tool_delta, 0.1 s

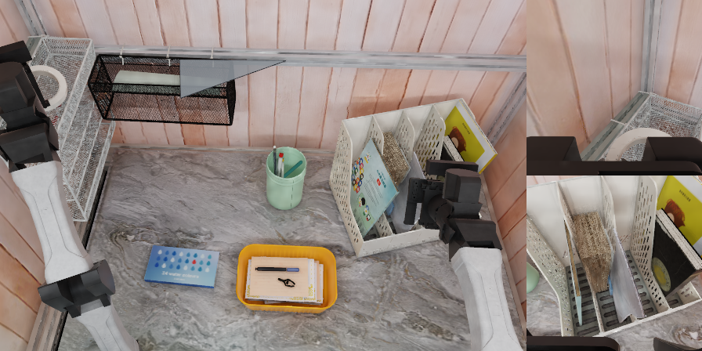R 361 895 519, 6 65 76, 100 0 -8, 74. L -483 659 656, -54 17 83, 84 7 53, 16. Camera 1134, 0 82 57, 100 0 0

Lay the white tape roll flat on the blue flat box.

R500500500500500500500 L504501500500502499484
